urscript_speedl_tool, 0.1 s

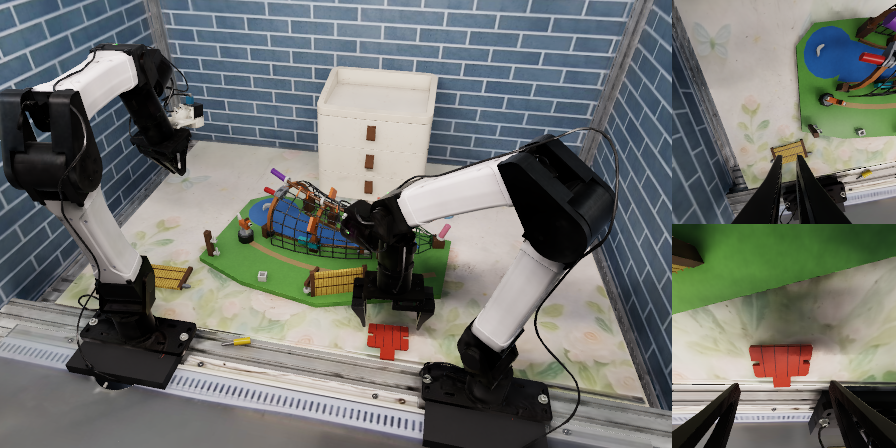R 101 655 555, 2 100 -7, 99 -2 -11, 91. L -324 495 819, 12 97 23, 89 -1 -45, 15. Camera 704, 0 62 79, 100 0 0

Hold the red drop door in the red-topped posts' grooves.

speedl(in_tool([0.005, 0.000, -0.009, 0.03, 0.01, 0.00]), a=5) # right
rq_move(0) # right
speedl(in_tool([0.000, 0.000, 0.000, 0.00, 0.00, 0.00]), a=5) # left
rq_move(213) # left
